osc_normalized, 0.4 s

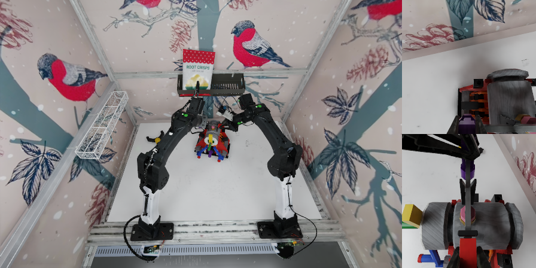R 469 -56 252, 20 73 -65, 97 -25 1, 14. L 501 65 273, 69 -18 -70, -26 -97 0, 14. Camera -124 54 897, 64 1 -77, -1 -100 -2

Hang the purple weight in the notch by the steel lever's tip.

[0.000, 0.000, 0.000, 0.000, 0.000, 0.000, 0.99, -0.001, -0.014, -0.023, 0.000, 0.000, 0.000, 1.00]
